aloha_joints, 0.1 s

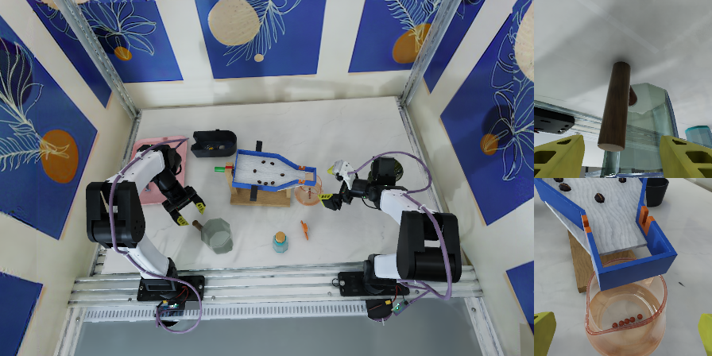R joints -5 77 31 -4 -60 -48, 288 -186 114, 40 83 -38, 91 -42 2, 92. L joints -2 97 65 -81 21 -35, 201 239 88, -37 -34 -87, 63 -77 4, 47. Camera -177 -33 935, 52 4 -86, -1 -100 -5
[-0.029, 1.687, 1.134, -1.408, 0.365, -0.612, 0.50, -0.091, 1.345, 0.534, -0.071, -1.042, -0.830, 0.99]

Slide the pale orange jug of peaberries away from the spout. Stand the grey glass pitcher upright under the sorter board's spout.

[-0.058, 1.718, 1.083, -1.332, 0.349, -0.643, 0.52, -0.032, 1.384, 0.497, 0.060, -0.961, -0.735, 1.00]
